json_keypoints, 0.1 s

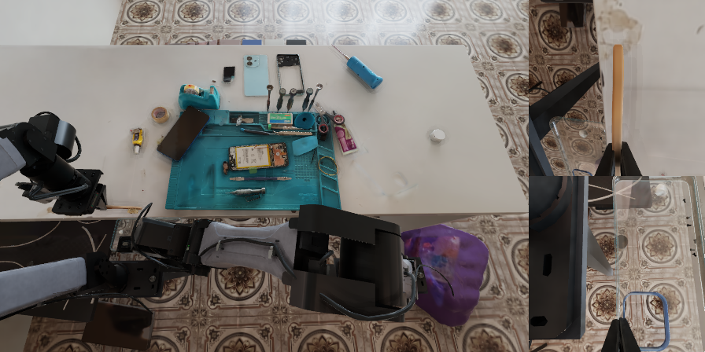R 66 202 -4, -1 56 -83, 100 -1 -2, 2. L 167 362 37, -17 2 -98, 98 -2 -17, 6. Camera 34 -26 607, 34 -2 -94, -1 -100 1
{"right": {"points": [67.1, 134.4, 95.1, 55.4, 202.1, -3.9, 77.3, 201.8, -4.3]}, "left": {"points": [187.5, 359.6, 155.0, 179.8, 361.8, 34.5, 153.9, 362.3, 39.1]}}

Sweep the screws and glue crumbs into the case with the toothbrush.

{"right": {"points": [67.1, 134.5, 95.7, 59.1, 202.9, -3.1, 79.1, 202.4, -3.1]}, "left": {"points": [231.9, 361.4, 155.6, 230.7, 362.5, 35.2, 210.8, 362.7, 37.1]}}
